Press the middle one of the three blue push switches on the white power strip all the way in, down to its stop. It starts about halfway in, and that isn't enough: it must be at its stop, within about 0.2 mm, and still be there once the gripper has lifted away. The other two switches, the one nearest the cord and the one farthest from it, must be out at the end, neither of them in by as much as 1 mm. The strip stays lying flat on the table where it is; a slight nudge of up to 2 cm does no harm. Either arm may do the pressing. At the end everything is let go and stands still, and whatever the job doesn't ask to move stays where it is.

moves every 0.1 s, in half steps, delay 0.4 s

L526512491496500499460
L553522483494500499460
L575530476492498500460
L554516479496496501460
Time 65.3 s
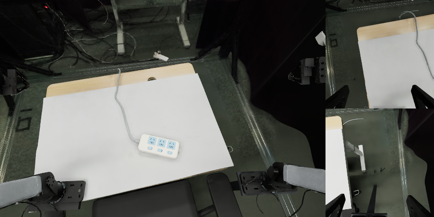C563 R612601333498588547600500503095 L390602325497588547600502503095

L547514480498490502460
L549520480494488501473
L565530475492490500490
L547520482494490499500
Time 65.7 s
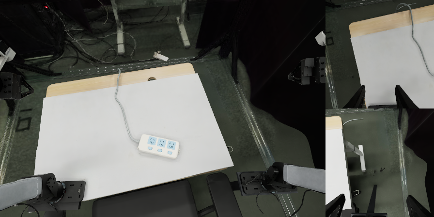C563 R612601333498588547600500503095 L401606322500591542600501497027

L542520478494486501500
L548522476496486501500
L566530470491490502500
L546522475494490501500
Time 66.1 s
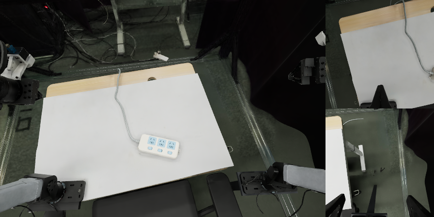C563 R612601333498588547600500503095 L411611319500593538600501496000

L541522480494486501500
L546528479491486502500
L563538475489490504500
L545532481491490504500
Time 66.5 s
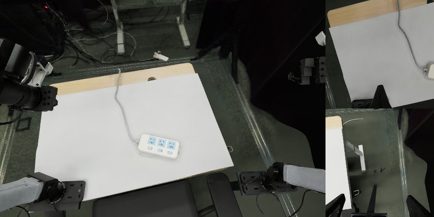C563 R612601333498588547600500503095 L422614316501594535600501496000

L543532483491488504500
L549532484493486503500
L564538479491490502500
L549532484493490503500
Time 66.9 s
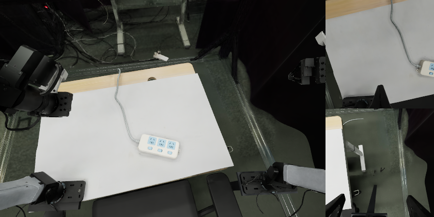C563 R612601333498588547600500503095 L431618312501595530600500497000

L546530486493490503500
L552532485493490503500
L566538480491492504500
L550530486493492503500
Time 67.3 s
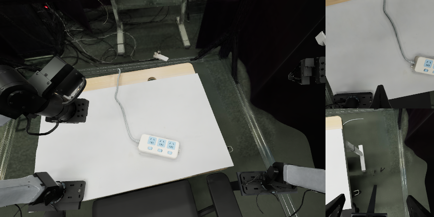C563 R612601333498588547600500503095 L441623309500597526600500498000

L550528486494490501500
L557526484494492499500
L573534477492494500500
L559526484492494500500
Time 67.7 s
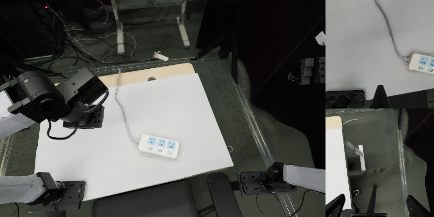C563 R612601333498588547600500503094 L451629306498598521600502500000

L558524486492492498500
L563524485493492496500
L575532478490496498500
L558526480492496498500
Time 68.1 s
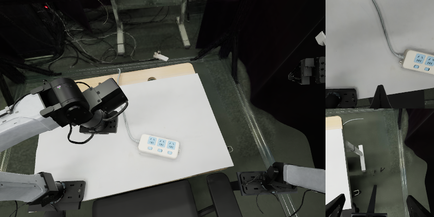C563 R612601333498588547600500503094 L459635303497599517600503500000

L557530482492494498500
L560530480492494498500
L573538477490496500500
L558532480492496500500
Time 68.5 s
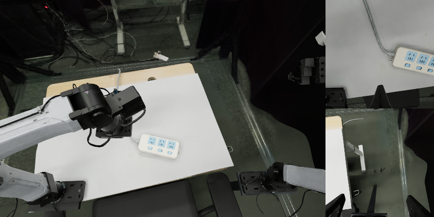C563 R612601333498588547600500503094 L469640300498599513600501500000

L553534481492496500500
L556536480490496500500
L564542479490496500500
L553540481492496500500
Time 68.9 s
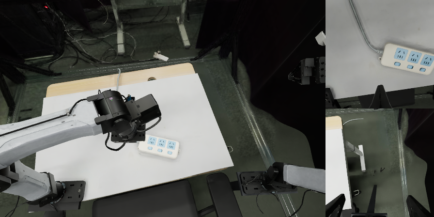C563 R612601333498588547600500503094 L479646298499600509600501501000

L536538483491496502500
L527532488494496501500
L527532490494498501500
L523532489494498501500
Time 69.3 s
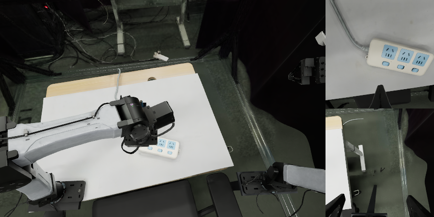C563 R612601333498588547600500503094 L488653295500600504600500502000

L519530488493498503500
L514524491
L512520490
L512518490
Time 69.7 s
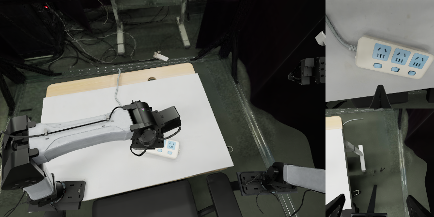C563 R612601333498588547600500503094 L492658294501600502600499502000

L512518490495500503500
L510520490
L508514493
L503510495
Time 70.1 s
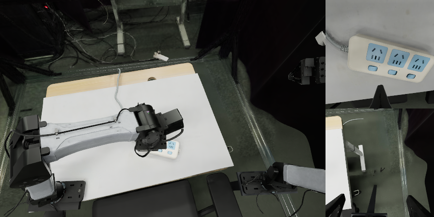C563 R612601333498588547600500503094 L494660293501600501600499503000

L501506494
L499504494
L499504494
L499504494
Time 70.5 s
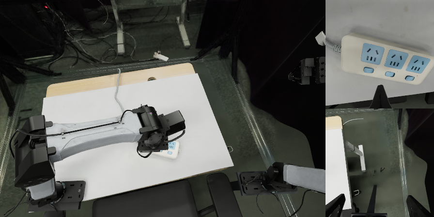C563 R612601333498588547600500503094 L495662293501600500600499503000

L497504493
L495504495
L493502496
L494500499
hold
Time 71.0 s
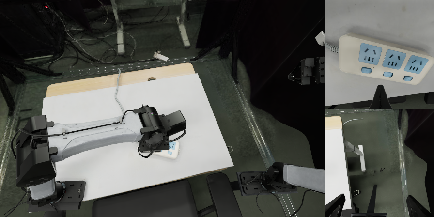C563 R612601333498588547600500503094 L496662293501600500600499503000

hold
hold
hold
hold
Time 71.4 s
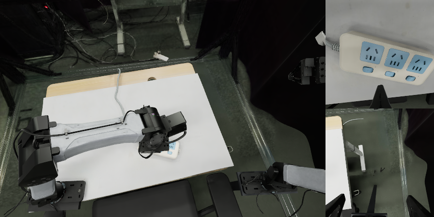C563 R612601333498588547600500503094 L495663292499600499600501503000

L506504499
L511506498
L513508499
L513512497
L515512497
L513510499
L515512499
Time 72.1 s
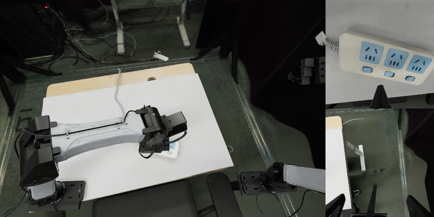C563 R612601333498588547600500503094 L496663292499600499600501503000

L515514499
L515514499
L515516499
L512516501
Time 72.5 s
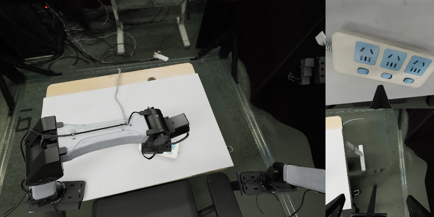C563 R612601333498588547600500503094 L497664292498600498600502503000

L512514501
L508518502
L506520499
L504520499
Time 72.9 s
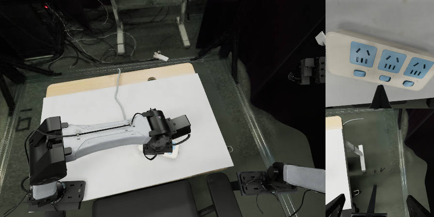C563 R612601333498588547600500503094 L498666292498600498600502503000

L500526498
L497530497
L495530497
L495530497
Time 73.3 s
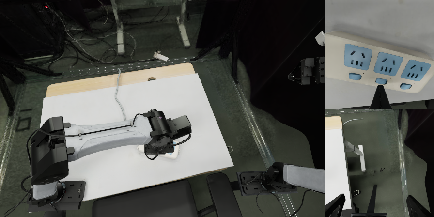C563 R612601333498588547600500503094 L499667292500600499600500503000

L497530497
L497530497
L497534497
L493540496
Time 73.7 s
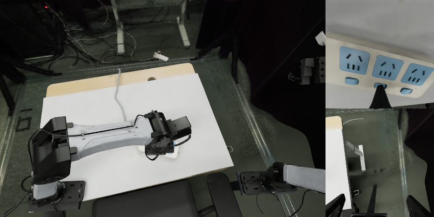C563 R612601333498588547600500503094 L499669292500600499600500503000

L493542496
L500500500500500500500
hold
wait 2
L502472500
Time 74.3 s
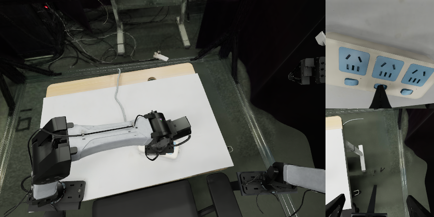C563 R612601333498588547600500503094 L499670292500600499600500503000

L502442500
L500402500500500500540
L493376496500500502540
L485404495499500504540
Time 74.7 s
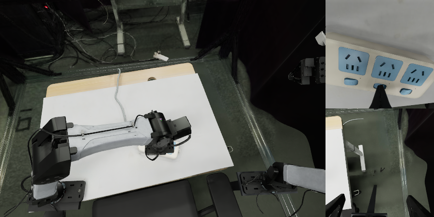C563 R612601333498588547600500503094 L500668292501600499600499503000

L477442491499500506540
L470480489496500507540
L477486491499500506529
L487486495500500502513
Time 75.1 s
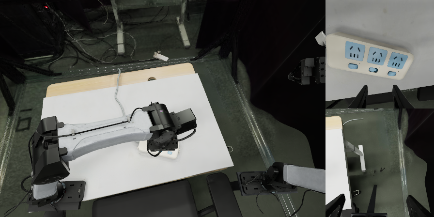C563 R612601333498588547600500503094 L503653294503600500600497503055

L489486495500500500505
L492486498
L496488499
L498490500
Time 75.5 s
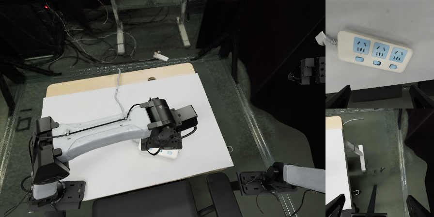C563 R612601333498588547600500503094 L501653293499600499600501503094

L498496500
hold
hold
hold
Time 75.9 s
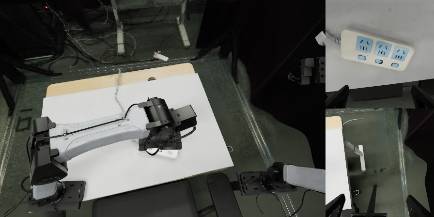C563 R612601333498588547600500503094 L500651292500600499600500503094

hold
hold
hold
hold
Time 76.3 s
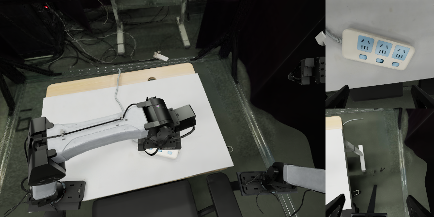C563 R612601333498588547600500503094 L500651292500600499600500503094

hold
hold
hold
hold
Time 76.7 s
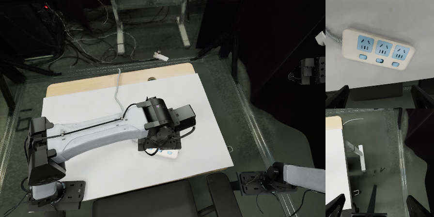C563 R612601333498588547600500503094 L500651292500600499600500503094

hold
hold
hold
hold
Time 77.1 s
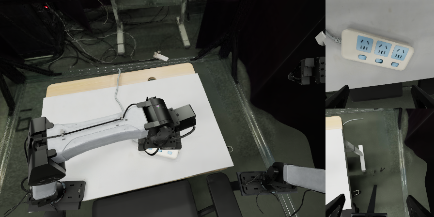C563 R612601333498588547600500503094 L500651292500600499600500503094

done
